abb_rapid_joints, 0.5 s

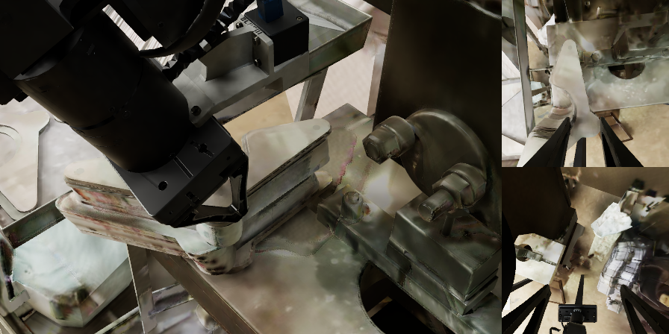R joints -12 78 99 -84 -6 -11, 279 -352 303, 47 1 -88, 1 -100 -1, 93. L joints -34 75 47 -32 -3 -6, 267 143 94, 44 -22 -87, -45 -89 0, 41. Camera -26 -47 460, 62 34 -70, 49 -87 0
T_ROB_R: MoveAbsJ [-12.0,77.7,98.8,-83.5,-6.2,-11.0], vmax, fine, tool0;
T_ROB_R: g_MoveTo 93.2;
T_ROB_L: MoveAbsJ [-33.9,75.4,46.9,-32.4,-3.3,-6.0], vmax, fine, tool0;
T_ROB_L: g_MoveTo 41.0;

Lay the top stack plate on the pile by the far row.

T_ROB_L: MoveAbsJ [-10.8,76.0,56.2,-44.9,17.1,30.3], vmax, fine, tool0;
T_ROB_L: g_MoveTo 29.9;
